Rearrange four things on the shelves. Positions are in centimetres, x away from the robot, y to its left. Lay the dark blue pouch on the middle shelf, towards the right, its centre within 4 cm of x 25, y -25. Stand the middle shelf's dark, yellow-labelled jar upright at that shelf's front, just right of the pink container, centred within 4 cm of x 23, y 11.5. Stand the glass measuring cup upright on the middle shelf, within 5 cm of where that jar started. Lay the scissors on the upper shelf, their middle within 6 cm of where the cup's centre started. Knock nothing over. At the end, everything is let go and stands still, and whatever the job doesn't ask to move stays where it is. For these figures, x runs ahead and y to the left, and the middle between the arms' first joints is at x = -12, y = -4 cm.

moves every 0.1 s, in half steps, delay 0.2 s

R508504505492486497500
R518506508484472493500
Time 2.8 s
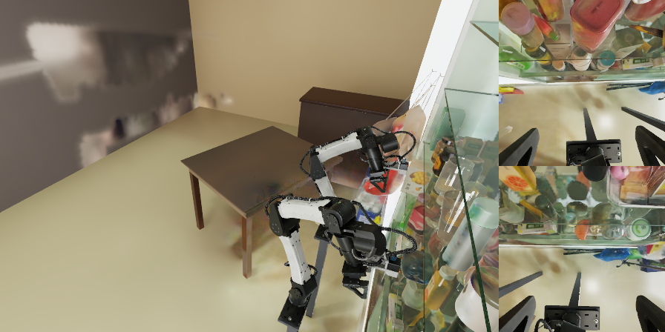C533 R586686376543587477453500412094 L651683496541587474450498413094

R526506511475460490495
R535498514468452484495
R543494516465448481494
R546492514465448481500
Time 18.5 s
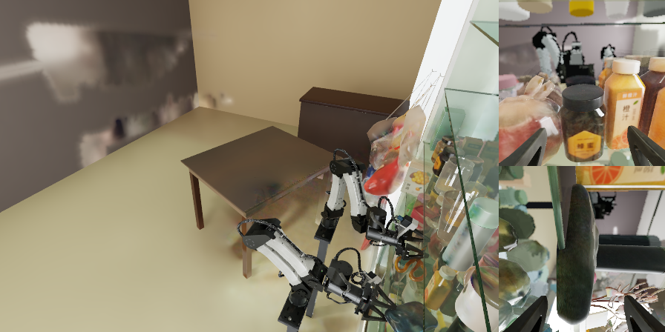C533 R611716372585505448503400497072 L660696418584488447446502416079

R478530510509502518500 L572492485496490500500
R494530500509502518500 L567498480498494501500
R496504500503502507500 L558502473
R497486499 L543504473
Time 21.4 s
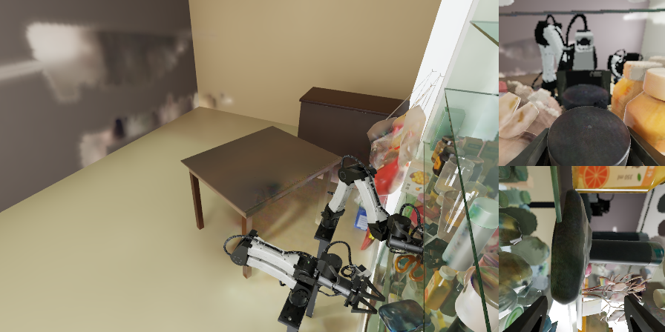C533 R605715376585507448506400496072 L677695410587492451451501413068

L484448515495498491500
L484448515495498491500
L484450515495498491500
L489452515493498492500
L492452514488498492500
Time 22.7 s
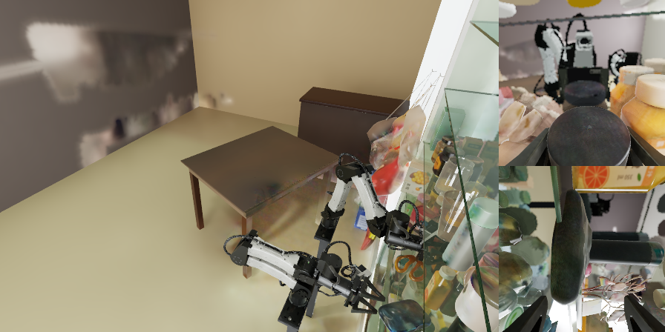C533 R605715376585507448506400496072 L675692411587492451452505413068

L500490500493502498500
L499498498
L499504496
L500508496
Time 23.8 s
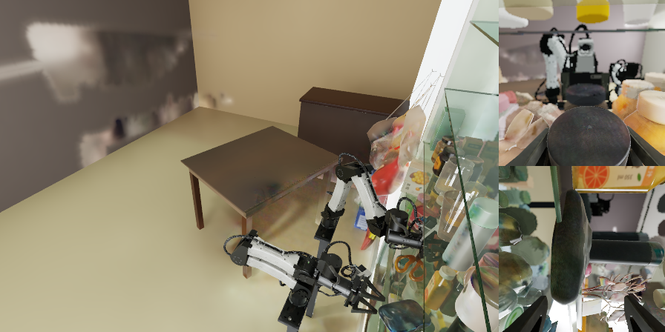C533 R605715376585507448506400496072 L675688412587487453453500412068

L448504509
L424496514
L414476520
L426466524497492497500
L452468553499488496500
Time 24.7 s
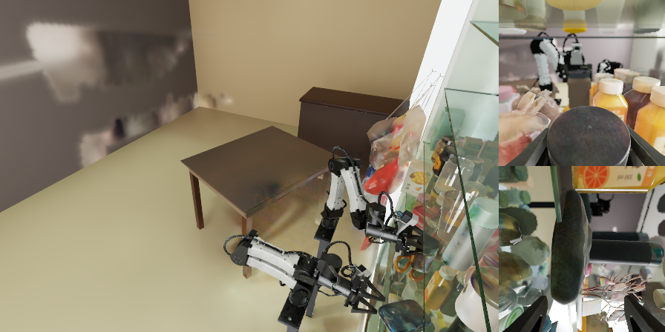C533 R605715376585507448506400496072 L655686419584487448447499415068

L512512581513492501500
L528528577518494502500
L534540566520498503500
L531546548521504505500
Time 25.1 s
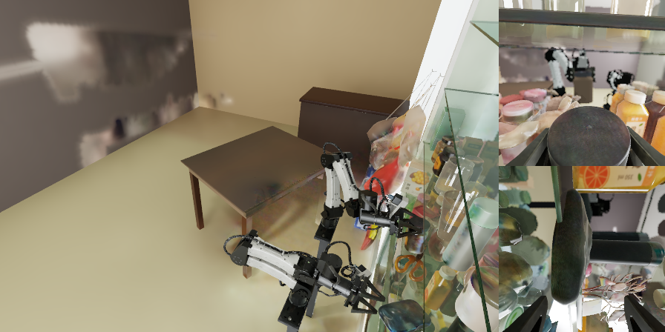C533 R605715376585507448506400496072 L656681436587482454452494412068

L532556528521508505500
L530556512519510505500
L529558504517510506500
L524556495516510507500
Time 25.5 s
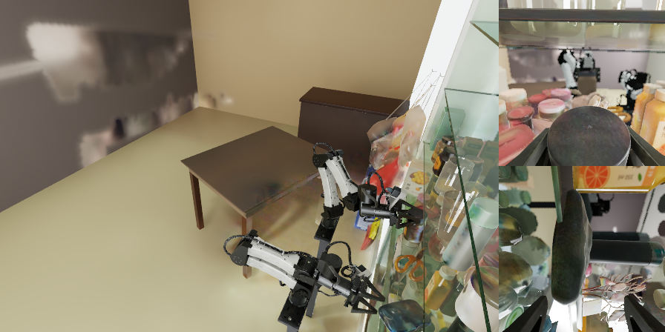C533 R605715376585507448506400496072 L662683448589482457456496410068

L516550492511510506500
L513544489508510505500
L511536489508508503500
L512532491505504502500
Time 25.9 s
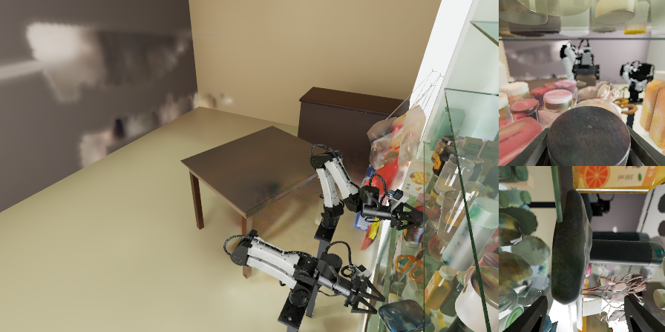C533 R605715376585507448506400496072 L665689450588485455454499411068

L510528494
L510524494
L509522495
L508518493
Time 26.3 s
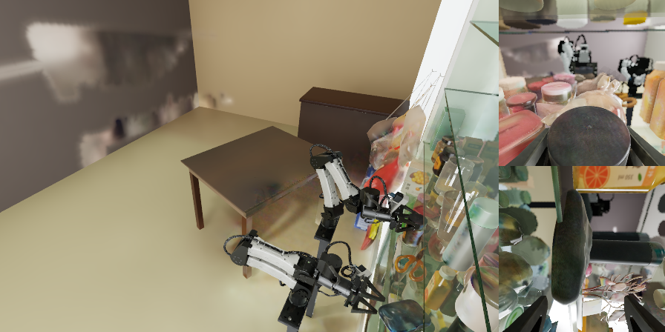C533 R605715376585507448506400496072 L666693451587488453452500412068

L508516493
L508514493
L508510493502500499520
L508508493502500499520
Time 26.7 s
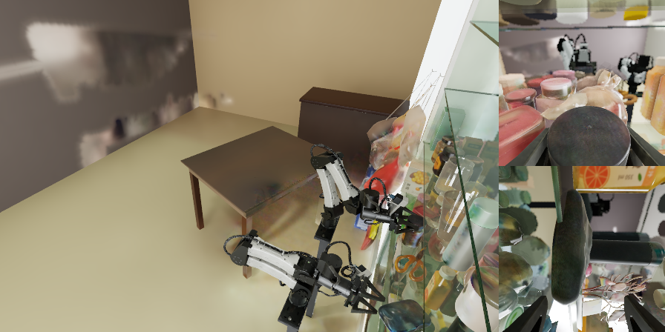C533 R605715376585507448506400496072 L666694451587488452452500412068

L510524492508500503513
L513548489517500511500
L514558486522500513500
L511556485520500514500
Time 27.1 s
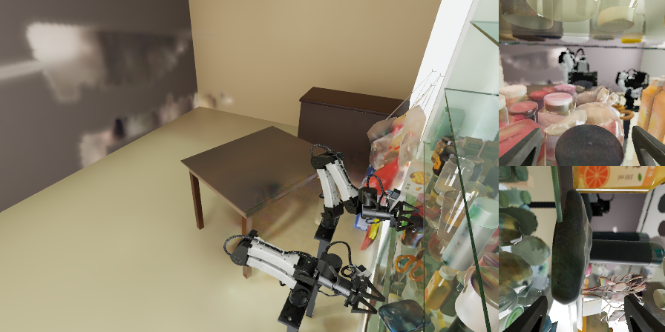C533 R605715376585507448506400496072 L665688452586478453451495413087

L508546488518500512500
L506538493515500511500
L504530494514500508500
L503522497509500507500
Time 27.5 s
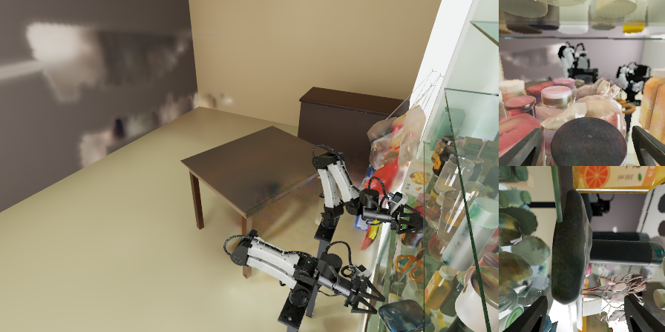C533 R605715376585507448506400496072 L666692451586482453451497413087

L502512499506498504500
L502506499
hold
L501496502
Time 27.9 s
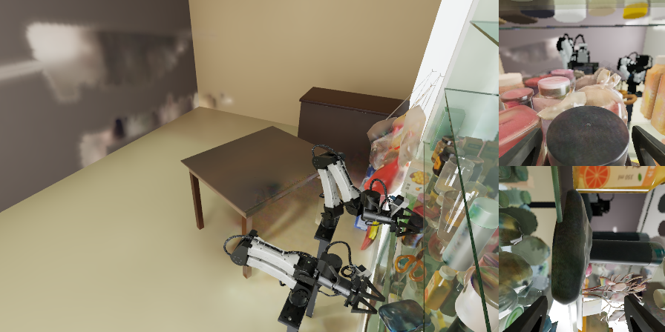C533 R605715376585507448506400496072 L667696450587488452451501413087

L501494502
L501494502
L501496502
L501496502
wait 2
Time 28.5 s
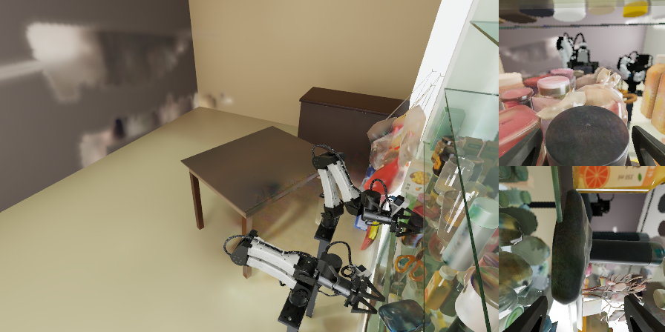C533 R605715376585507448506400496072 L667696450587488452451501413087

R506514493
R513530489
R521534483
R525524482
R518492486496498491500
R510468492492498484500
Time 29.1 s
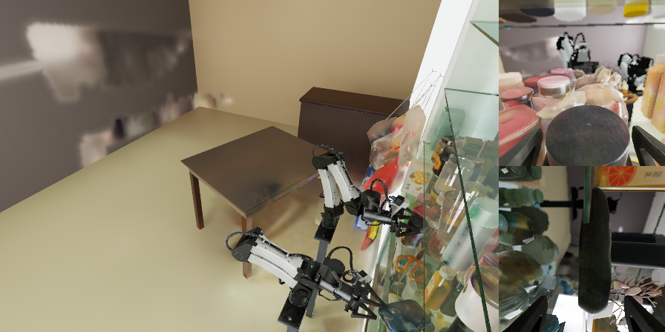C533 R606723375584513448511401493072 L667696450587488452452501413087

R506466498492498484493
R504476500494498490493
R502486499497498493486
R501490497498500494486
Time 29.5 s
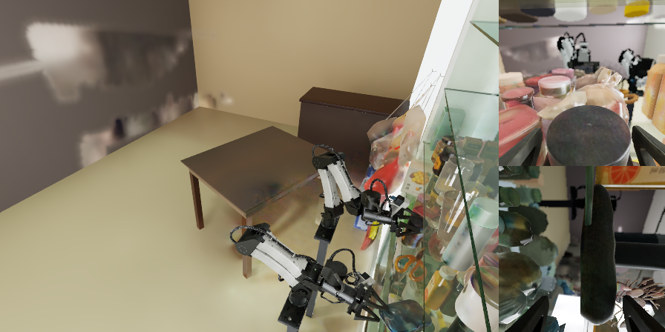C533 R608722374585510448509401494068 L667696450587488452452501412087

R502496499499498496486
R501498502499498498486
R500502500500500500486
R500504500500500500486
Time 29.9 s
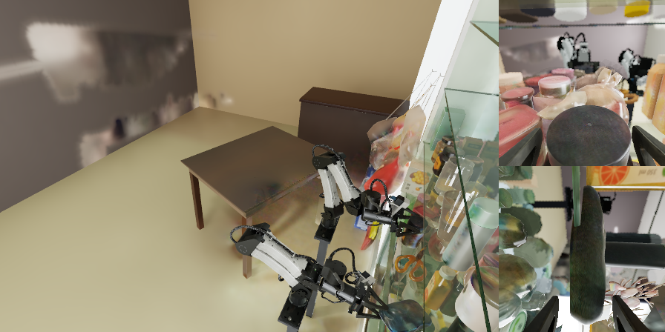C533 R608720374585507448506400496047 L667696450587488452452501412087

R500504500500500500486
R499504498500500500486
R500504500500500500486
R500508500501500502486
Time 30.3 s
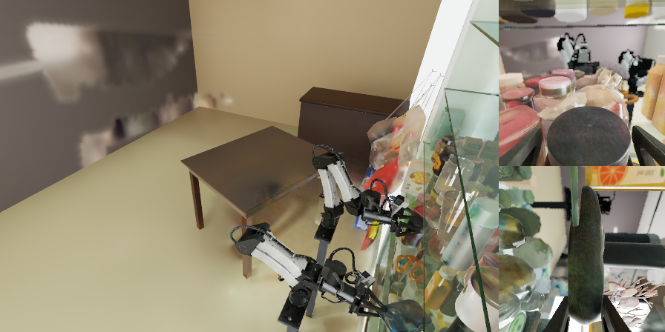C533 R608720374585507448506400496029 L667695450587488452452501412087

R500506500501500502487
R500506500501500502488
R500506500501500502489
R500508500501500502493
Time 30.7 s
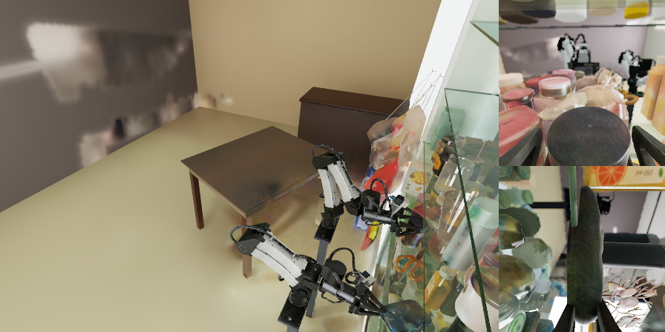C533 R608720374585506448505400496018 L667695450587488452452500412087

R500508500501500502493
R507502495501500502493
R514496492
R519494488
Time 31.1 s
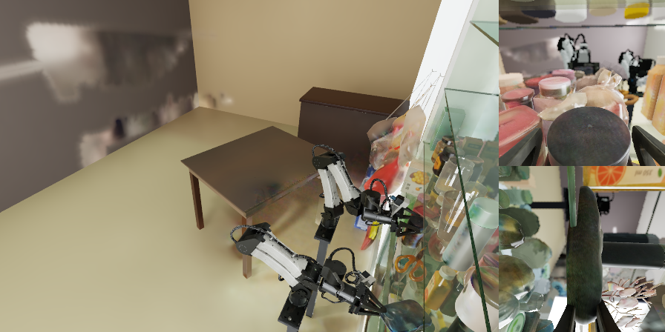C533 R608720374585506448505400496017 L667695450587488452452500412087

R519494488
R517494489
R512494491
R512498491
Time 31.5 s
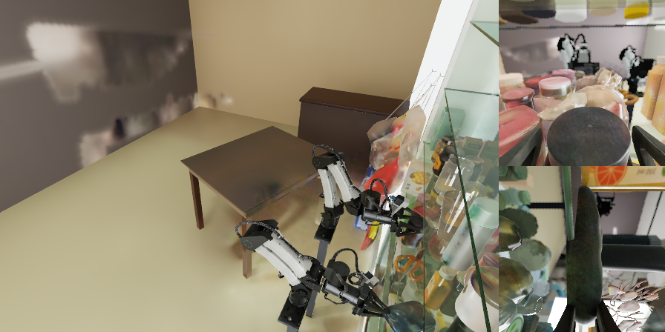C533 R611720372586506449505400496017 L667695450587488452452500412087

R512502491
R510502492501502502540
R504500494501502502540
R500492496498502501540
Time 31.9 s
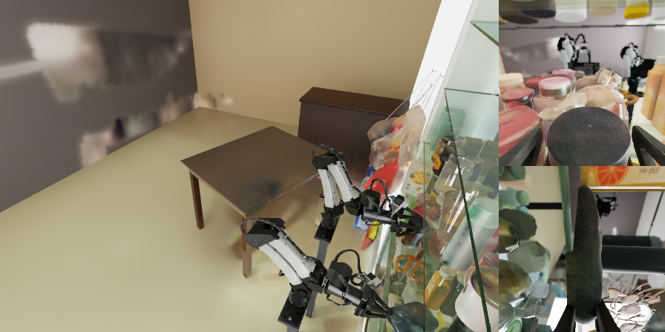C533 R613720371586507449505400496025 L667695450587488452452500412087

R500484496497502497539
R501482497496502495530
R501480497496502495512
R500480496496502495500
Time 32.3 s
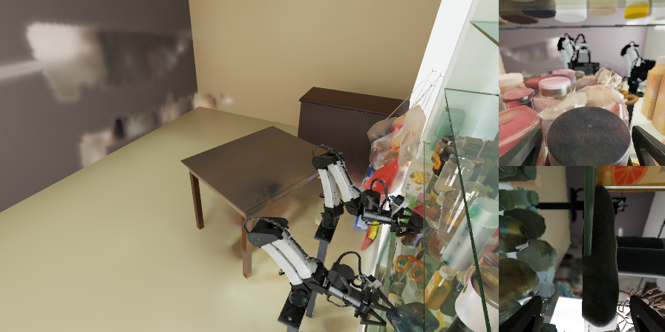C533 R613723371585511449509401494088 L667695450587488452452500412087

R500480496
R501482497
R501484497
R501486497
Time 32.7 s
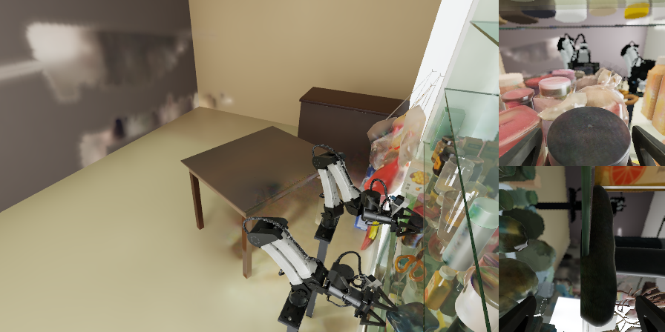C533 R613723371585510449508401494093 L667695450587488452452500412087

R501490497
R501494497
hold
hold
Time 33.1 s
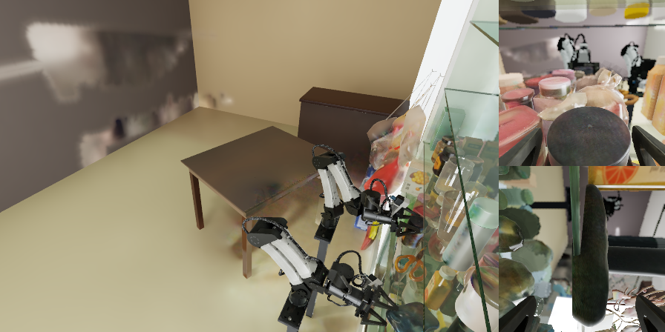C533 R613721371585509448507400495093 L667695450587488452452500412087

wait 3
R482502514 L473498513
R463502525 L445494525
R460500541501492502500 L430474523501504502500
R471528554507484512500 L431472520508504505500
R486558559512480525500 L443482509519502510500
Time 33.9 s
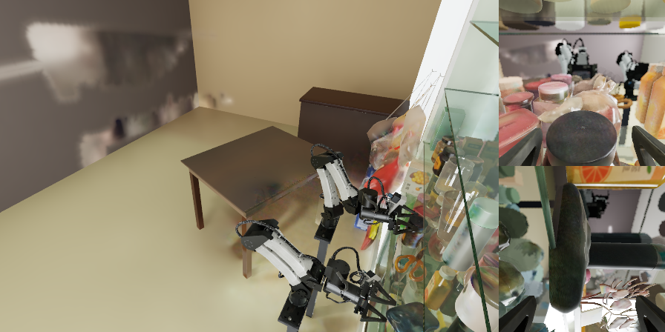C533 R610713372585498448498400500093 L662691451586483451450497414087

R509560557513476529495 L458480491526502511500
R523538553509474524495 L465470481526504511500
R531518548507472519500 L470468477527504509500
R524512536505478513500 L477490485524502508500
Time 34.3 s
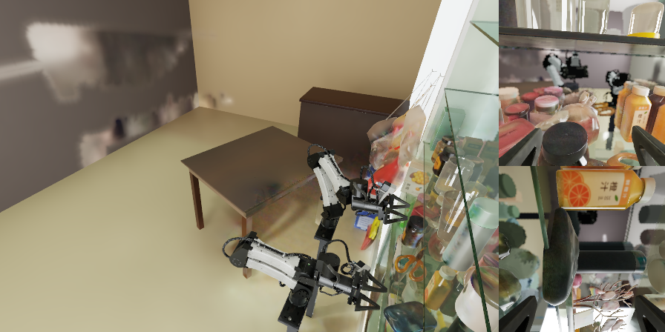C533 R608712381590499456499400500091 L652679451583482447445493417087

R528508539504476509495 L478490483524502508500
R532504545502472506495 L477486474524504508500
R541498555501468504500 L471466464524508506500
R530490544500474500500 L479482474519506505500
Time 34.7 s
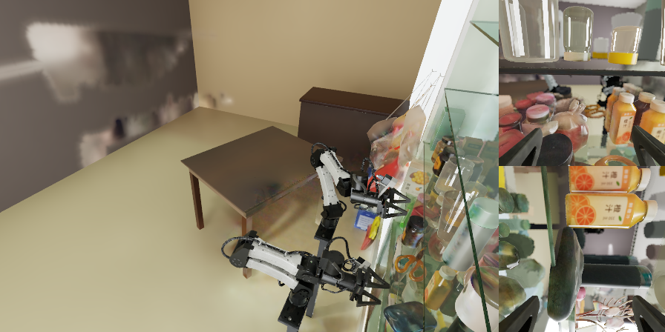C533 R611712384593504463504400498087 L648671448582485444443494418087

R527484548500474494494 L481490467522506507500
R526486550499472492494 L479496457524508508500
R532494561500466494500 L471476447523512508500
R525496548500472496500 L477486464517510506500
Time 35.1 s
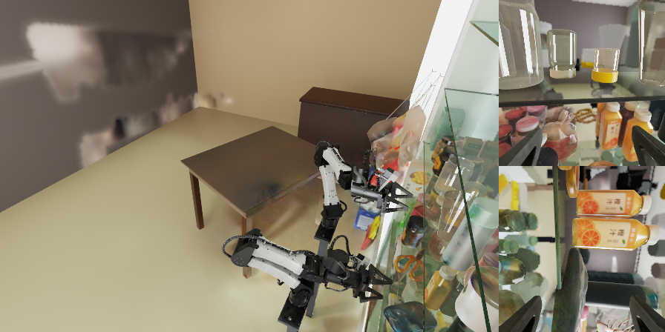C533 R616713391596508475508400497081 L643660442579488439439496421087

R522500552500472494494 L481490462520510507505
R520502557499470492494 L482492453522510507505
R521512567500466494500 L476480437523514508500
R514518553499474496500 L479496452520512507500
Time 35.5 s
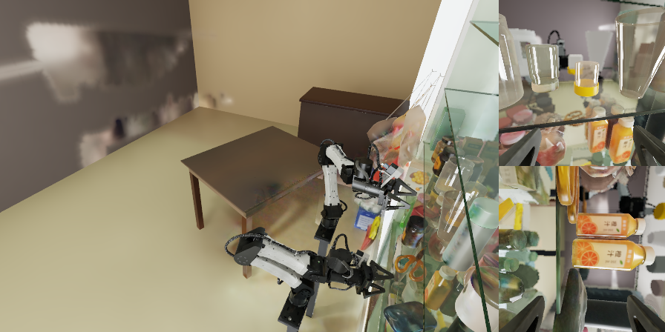C533 R620713397599507486507400498076 L640652435576492435435496424091

R512524553499474498493 L481496451520514507500
R511526556499472498493 L483494444520518507500
R513532561500468500500 L480484431520520507500
R507530553500472500500 L480498441519520505500
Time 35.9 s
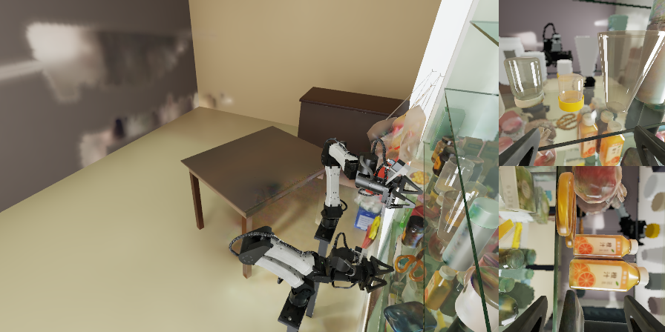C533 R623713404600505497505400499070 L639644427574496433432497426092

R508520548501476497494 L485512450521518505500
R508514544500478496494 L491518454521516505500
R509514541500480496500 L495514455519514504500
R507510536500482496500 L497516458517514504500
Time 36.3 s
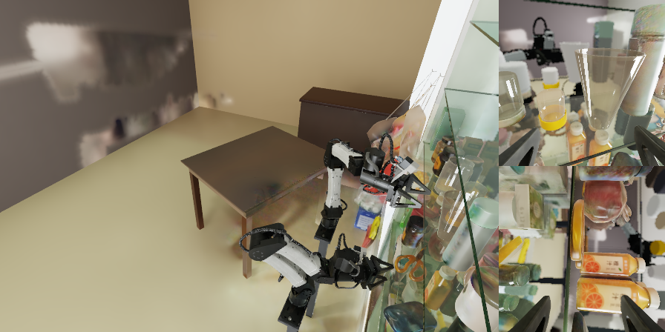C533 R627717409600507507507400499065 L637638419569498428428497431092

R504508533501484497500 L499520468517512504500
R501502530500486496500 L498520473514510503500
R501502530501486497500 L498520477514510503500
R502504527501486497500 L500520477514508503500
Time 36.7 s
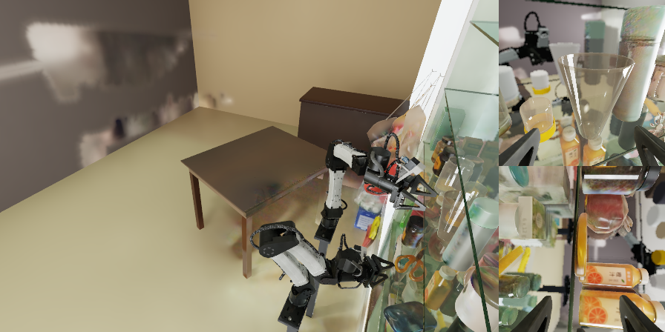C533 R629718413599506512506400500063 L638636413567501425425498433092

R504504526501486497500 L500520477514508503500
R506502526501486497500 L500520477512508504500
R502498523501488497500 L500524483512508504500
R500494522501490497500 L499526487512506504500
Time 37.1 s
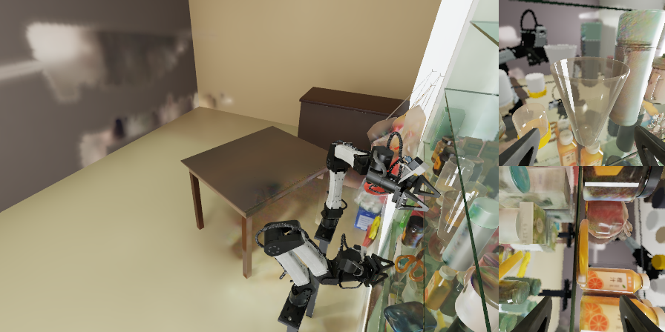C533 R630719414599506515506400500063 L638634410565501424424498435092

R496494519501490497500 L498526490511506502500
R496496517501492497500 L497526493511506502500
R497498514501492497500 L497526493511506502500
R497498514501492497500 L497526493511504502500
